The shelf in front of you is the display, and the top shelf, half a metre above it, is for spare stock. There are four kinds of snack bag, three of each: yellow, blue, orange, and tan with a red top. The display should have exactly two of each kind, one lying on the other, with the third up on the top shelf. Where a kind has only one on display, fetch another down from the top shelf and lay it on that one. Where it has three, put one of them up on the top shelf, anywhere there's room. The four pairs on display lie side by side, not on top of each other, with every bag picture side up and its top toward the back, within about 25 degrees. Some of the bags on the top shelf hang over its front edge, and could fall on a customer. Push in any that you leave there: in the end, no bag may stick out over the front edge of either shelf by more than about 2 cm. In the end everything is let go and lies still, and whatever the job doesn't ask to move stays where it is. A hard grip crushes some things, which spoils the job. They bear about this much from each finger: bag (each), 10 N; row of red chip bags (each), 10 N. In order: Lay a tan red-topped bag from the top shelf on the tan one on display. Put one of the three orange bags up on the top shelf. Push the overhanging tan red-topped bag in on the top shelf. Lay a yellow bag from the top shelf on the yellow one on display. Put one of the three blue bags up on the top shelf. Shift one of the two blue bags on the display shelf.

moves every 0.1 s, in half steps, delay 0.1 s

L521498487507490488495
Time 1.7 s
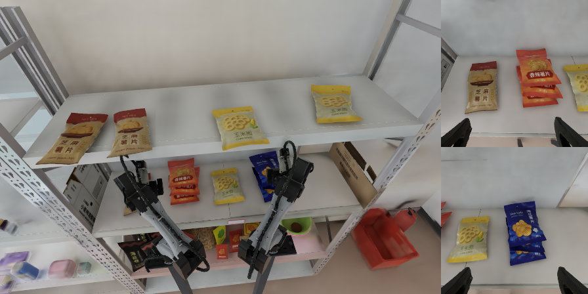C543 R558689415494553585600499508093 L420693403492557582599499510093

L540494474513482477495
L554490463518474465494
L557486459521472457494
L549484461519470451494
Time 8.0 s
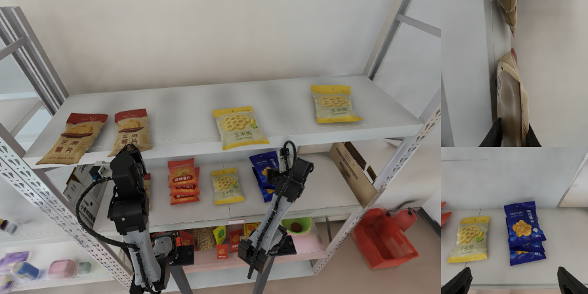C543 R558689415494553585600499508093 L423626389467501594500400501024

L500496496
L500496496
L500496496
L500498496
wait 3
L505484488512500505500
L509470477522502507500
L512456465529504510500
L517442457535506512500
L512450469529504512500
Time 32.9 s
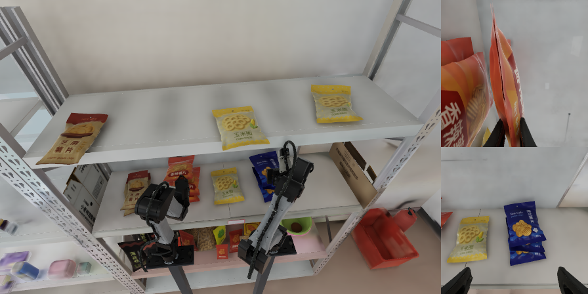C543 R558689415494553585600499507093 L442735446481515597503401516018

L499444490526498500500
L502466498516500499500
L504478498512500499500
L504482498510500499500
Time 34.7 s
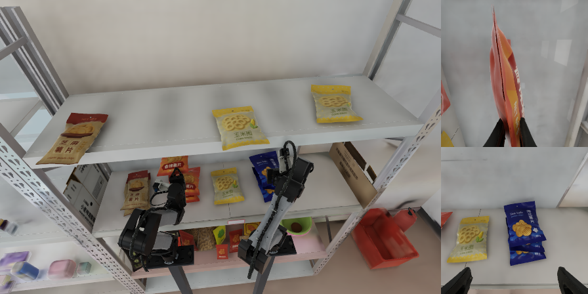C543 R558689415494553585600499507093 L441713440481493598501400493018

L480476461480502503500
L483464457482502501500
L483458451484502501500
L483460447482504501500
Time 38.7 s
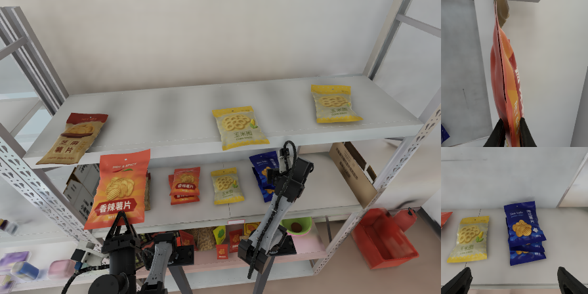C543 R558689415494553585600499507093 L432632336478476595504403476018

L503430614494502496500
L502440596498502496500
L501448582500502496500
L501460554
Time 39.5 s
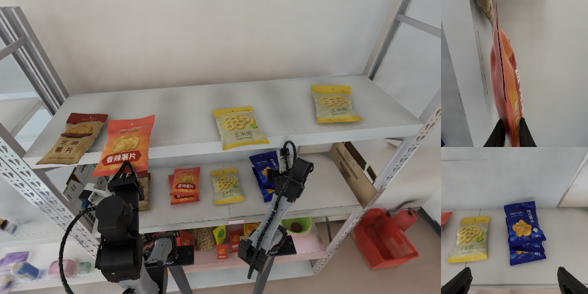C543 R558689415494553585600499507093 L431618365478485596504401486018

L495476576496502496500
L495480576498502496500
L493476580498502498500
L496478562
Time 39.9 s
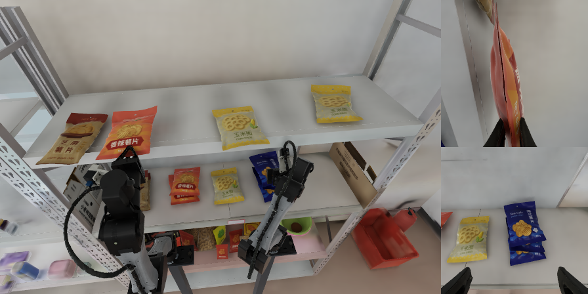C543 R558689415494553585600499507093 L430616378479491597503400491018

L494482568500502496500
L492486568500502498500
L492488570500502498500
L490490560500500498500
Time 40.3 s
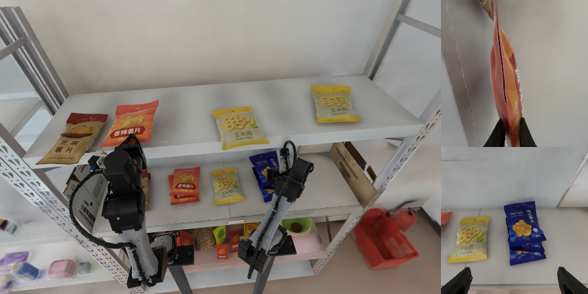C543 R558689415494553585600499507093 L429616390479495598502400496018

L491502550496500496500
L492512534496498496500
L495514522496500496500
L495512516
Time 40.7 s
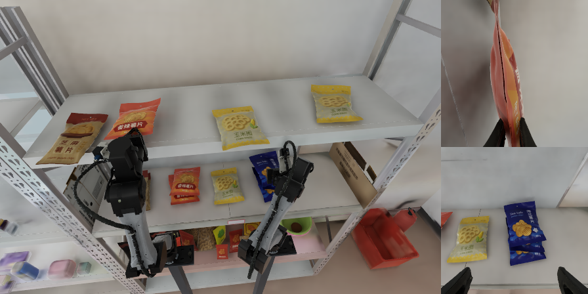C543 R558689415494553585600499507093 L428618399479500598502400500018

L497506510500500496500
L502504506
L506498502502504498500
L502502504
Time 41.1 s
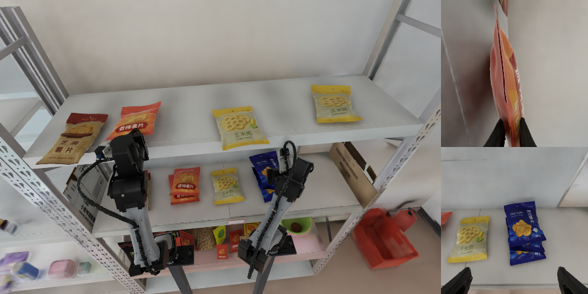C543 R558689415494553585600499507093 L427622403479505598501400505018

L498500502502498498500
L500500502
L498498496496498496514
L496500494490498495514
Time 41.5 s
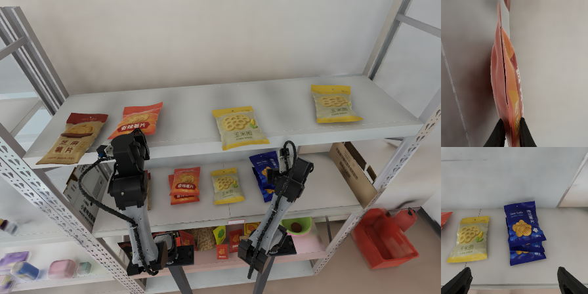C543 R558689415494553585600499507093 L427623405480505598501400506021

L496502494484498493519
L498516496476498493511
L502526496471500490506
L500532494469498490500
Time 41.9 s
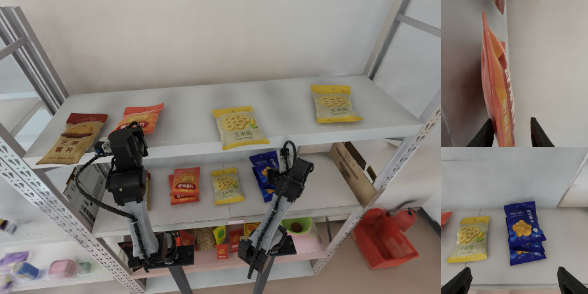C543 R558689415494553585600499507093 L427619405480508598500400508042

L499536492474498492500
L499542488478498493500
L499540486482498493500
L501526484488498495500
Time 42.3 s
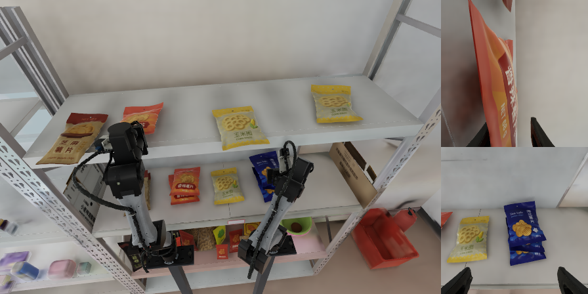C543 R558689415494553585600499507093 L427621406480517597499401517042

L503518486492498496500
L501512490496498496500
L496508494
L494502496
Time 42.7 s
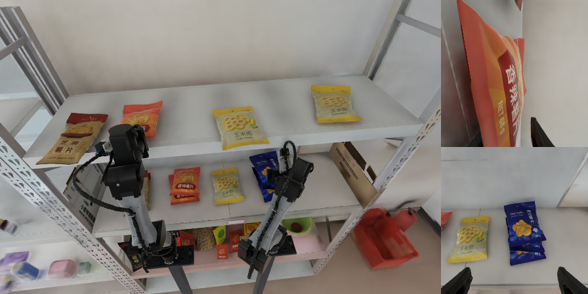C543 R558689415494553585600499507093 L427623404481521596497402520042

hold
L504500502
hold
hold
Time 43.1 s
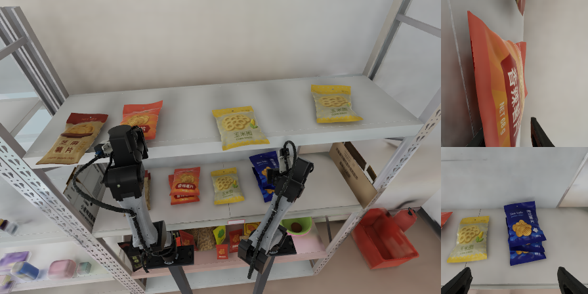C543 R558689415494553585600499507093 L426623404479521595496402520042

hold
hold
hold
hold
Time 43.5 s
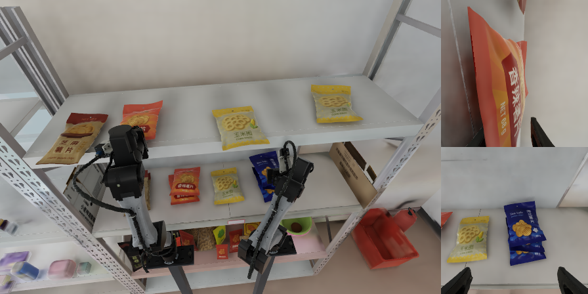C543 R558689415494553585600499507093 L427624404480521596496402521042

L500496500
L498496500
L501496478504498502500
L505498454508498502500
L508502430512496503500
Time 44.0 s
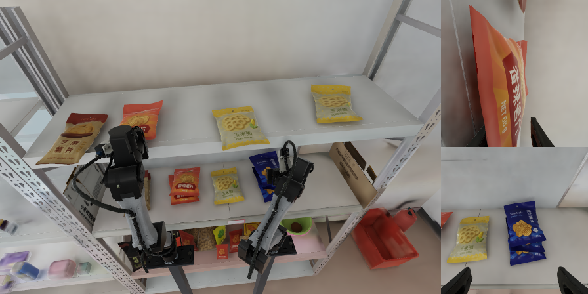C543 R558689415494553585600499507093 L427624403480521596496402521042

L505504420514494503500
L499490426518484505500
L492478439520476505500
L480468475518468507500
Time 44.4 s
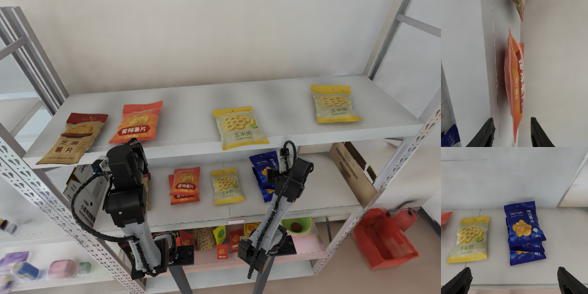C543 R558689415494553585600499507093 L428624388473513595496401512042

L482458495515472509500
L477448517511478511495
L472442530507484512495
L461452542503490512494
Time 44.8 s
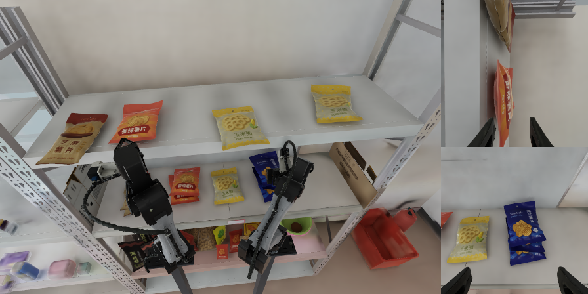C543 R558689415494553585600499507093 L423618385451503587498400503039

L449470545498492508494
L446480533498494506494
L447476521500496506494
L441474506500496508494
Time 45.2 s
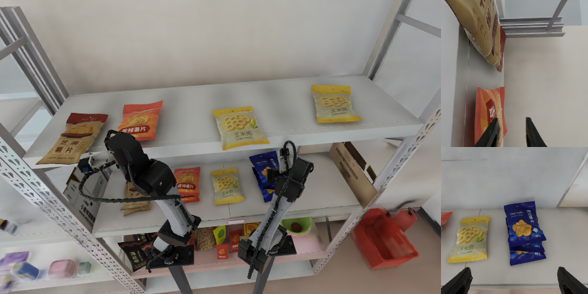C543 R558689415494553585600499507093 L412614389440502580499400502030

L433474490500492508494
L431482480498498508494
L456490495496524506494
L466492494496522506494
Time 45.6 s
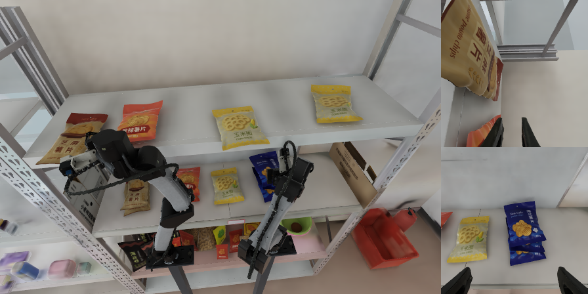C543 R558689415494553585600499507093 L398611384428501569499400501022

L463498480496516506494
L460506469496514504494
L451510455494508504494
L462508466494508504500
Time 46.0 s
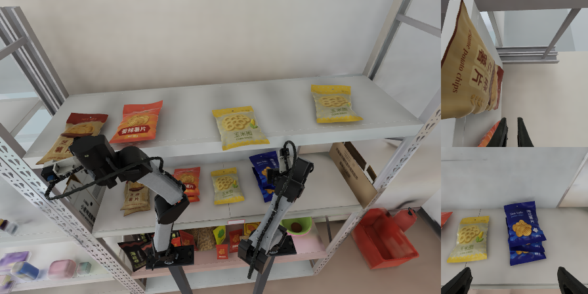C543 R558689415494553585600499507093 L390611379429501571499400501013

L462520466496510502500
L464532462496508502500
L461540457496506502500
L476528470494506506500
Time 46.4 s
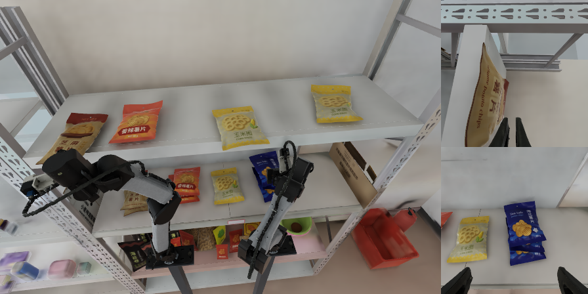C543 R558689415494553585600499507093 L380616371430504572495400500010

L483530483494508506500
L485532489494508504500
L485538491496506500500
L488534495496506500500
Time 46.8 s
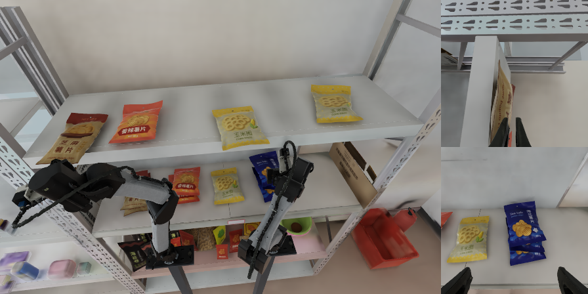C543 R558689415494553585600499507093 L376621367432505573496400503010

L490532495
L494526498
L498520500
L500514502496504502500
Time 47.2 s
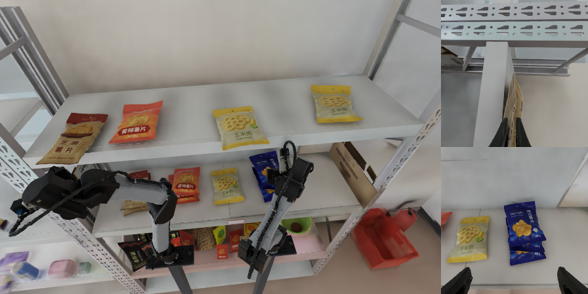C543 R558689415494553585600499507093 L373626365432507573493400503010

L502510504496504504500
L500514502
L498514502
L500508502
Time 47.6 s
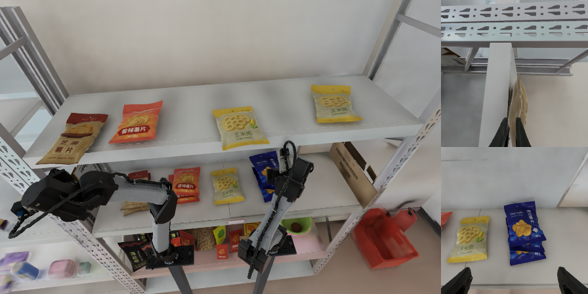C543 R558689415494553585600499507093 L372628365433507573494400504010

L504500504
L506498504
L506498504
L506498504
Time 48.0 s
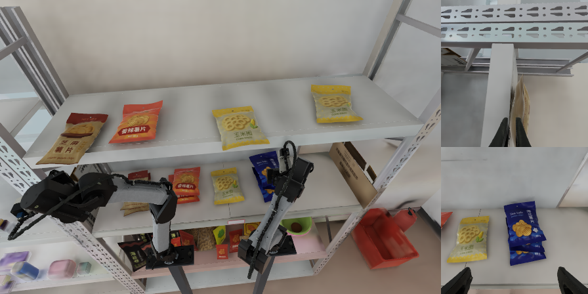C543 R558689415494553585600499507093 L372629365433507574494400504010

L506498504
L506498504
L506498504
L505488510500498498500
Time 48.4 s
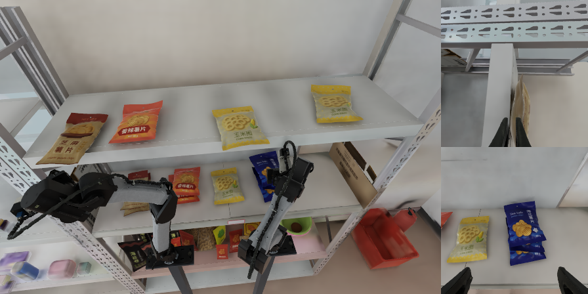C543 R558689415494553585600499507093 L372629365433507574495400505010

L503478516500494498500
L502478530500492498500
L498484534502488498500
L493490544502490498500
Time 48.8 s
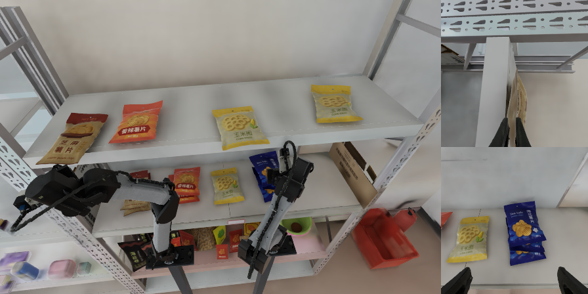C543 R558689415494553585600499507093 L374627370434508575495400506010

L487492547502490498500
L479492549502492498500
L471498544504492498500
L469500540504492496500
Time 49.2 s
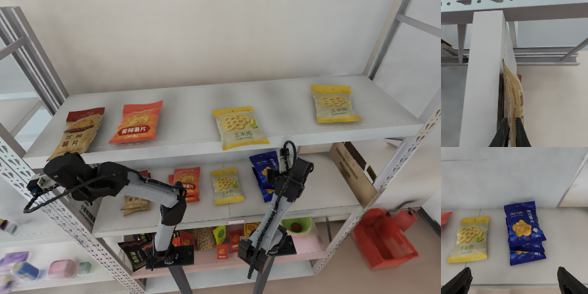C543 R558689415494553585600499507093 L376626380436508577496400507010

L470498534504490498500
L474492526502490500500
L473494510502488500500
L476496506502488500500
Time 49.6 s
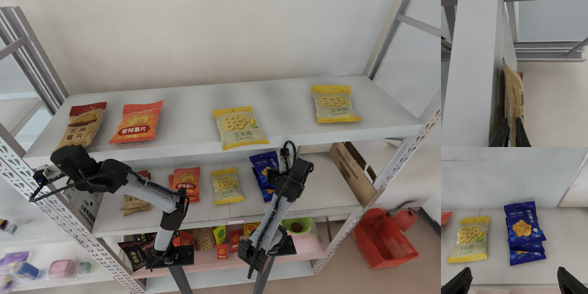C543 R558689415494553585600499507093 L375627390439509579495400507010

L476496506504490500500
L479496511504494500500
L479498511504494498500
L481496511502494498500
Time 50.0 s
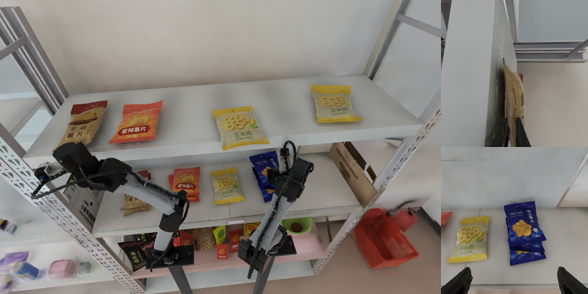C543 R558689415494553585600499507093 L375627392438509578495400507010

L481496513502494498500
L481496513502494500500
L482494505504494500500
L482492499504492500500
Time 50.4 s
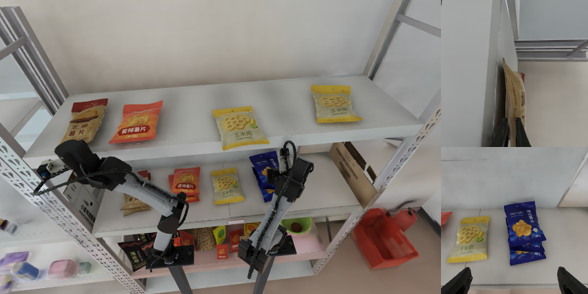C543 R558689415494553585600499507093 L375627395439509579495400508010

L482494495504492500500
L484494497504494500500
L484494497504494500500
L484494497504494500500
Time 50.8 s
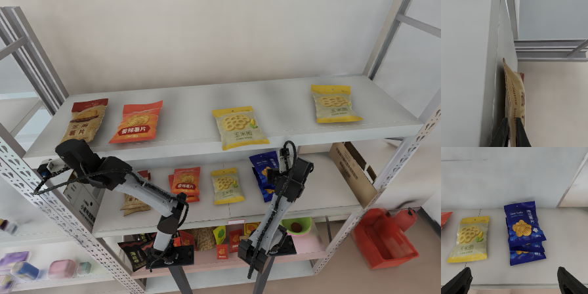C543 R558689415494553585600499507093 L374627396439509578494400507010

L484496497
L486498497
L490500497
L494502498
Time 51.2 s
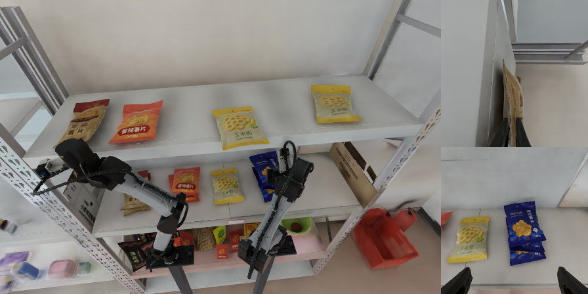C543 R558689415494553585600499507093 L373626395437508577495400506010

L498502500
hold
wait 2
R479508483501506514495 L501500480498498500508
R458516465502510528495 L500500460498498500508
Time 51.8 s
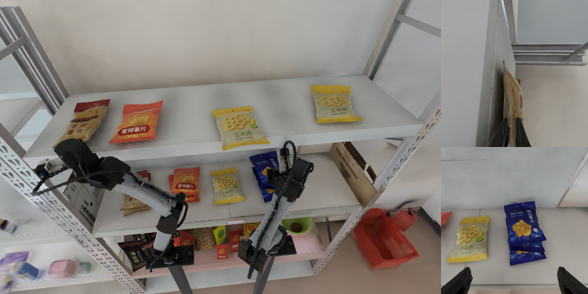C543 R558689414494552585600499507092 L372626395436508577495400505012

R443512450505514542494 L504500434498494500509
R437502444505516550494 L515500427498498500500
R454500463501512542494 L523498457
R452490463501510546494 L544498473500516502523
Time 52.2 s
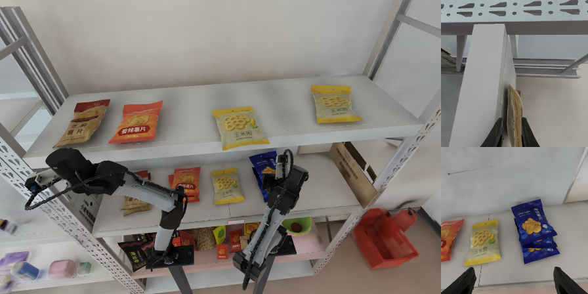C543 R551689408493547588599513501084 L369626382428508569493400504022

R448478461503512548494 L557500480500522504523
R441454452507512553494 L568500466502520504512
R439436448509512555494 L578498473504522506500
R445426452508512557494 L568498498504524504500
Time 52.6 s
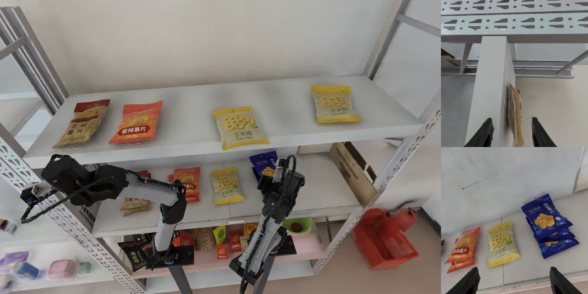C543 R545687403489544589595531496077 L372626374429507570494400504044

R459426457504518556494 L551500515504524502500
R472450470501514544494 L533502524502522500500
R472450474499510546494 L521504517502514500500
R471448476499510550494 L515504513502510498500
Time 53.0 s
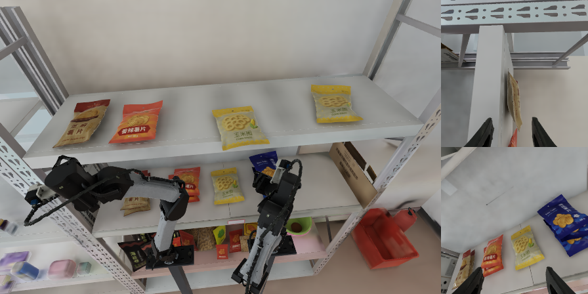C543 R537673395485534593585553495067 L379625372433504574497400503044

R477454481499508542494 L511504509502506498500
R475448478501506544494 L512500507
R475444476499506548494 L510500505
R481452483500506540494 L506500504
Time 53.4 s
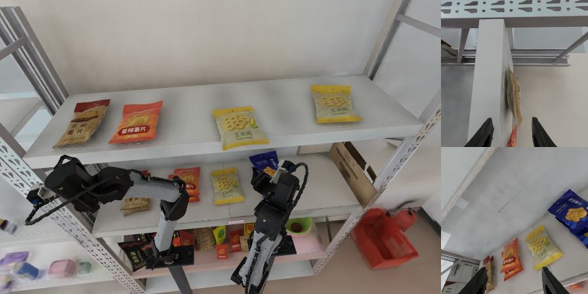C543 R533664391483528595573568493059 L380626373436504576497400502044

R479446481499506542494 L504500502
R477446479499506548494
R483452485500504540494
R481448483501506542494
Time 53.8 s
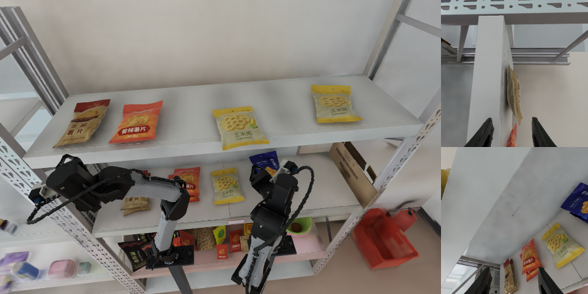C543 R529654386482521596559581494051 L381626374436504577497400502044

R481446481499506548494
R487454487500506538494
R485450487499506542494
R485450489499506548500
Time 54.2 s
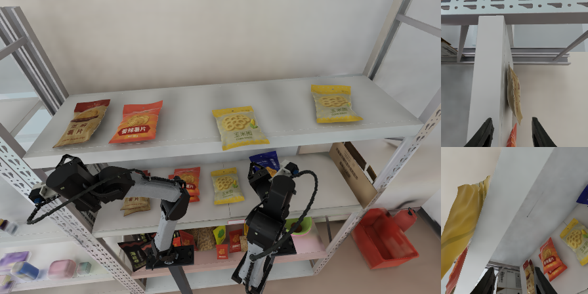C543 R526645381481513597544590497042 L381626374436504577497400502044

R490456493500506540500
R492458500500506540500
R494460504498506540500
R494454506498506538500
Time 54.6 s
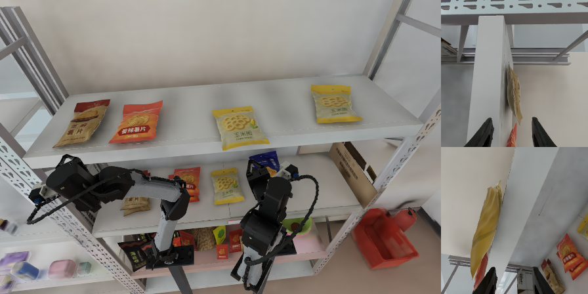C543 R523638378482507598528596499040 L381626374436504577497400502044

R499470510496502530500
R501478514496502528500
R501482516496502526500
R503478518497504524500
